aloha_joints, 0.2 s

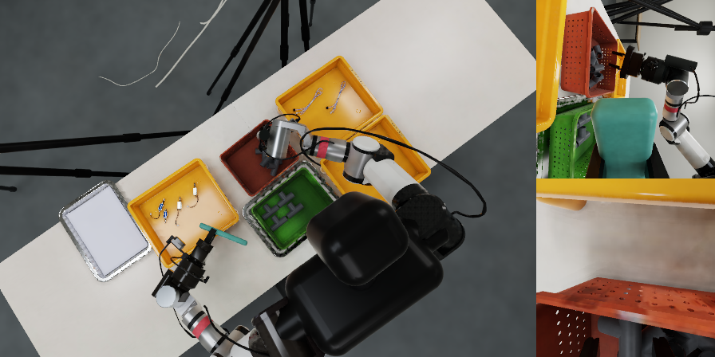R joints -69 -21 38 -63 -30 78 37, 470 -101 77, 23 -7 -97, -97 -12 -22, 36. L joints -6 42 17 -80 125 81 103, 299 279 198, 56 -81 -17, 9 -15 98, 28. Camera 244 81 1271, 9 -6 -99, -58 -81 0
[-0.102, 0.732, 0.295, -1.401, 2.179, 1.405, 1.795, 0.66, -1.196, -0.361, 0.661, -1.096, -0.524, 1.360, 0.644, 0.85]

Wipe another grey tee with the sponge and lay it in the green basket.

[-0.102, 0.732, 0.295, -1.401, 2.179, 1.405, 1.795, 0.00, -1.213, -0.318, 0.672, -0.958, -0.516, 1.265, 0.609, 0.85]
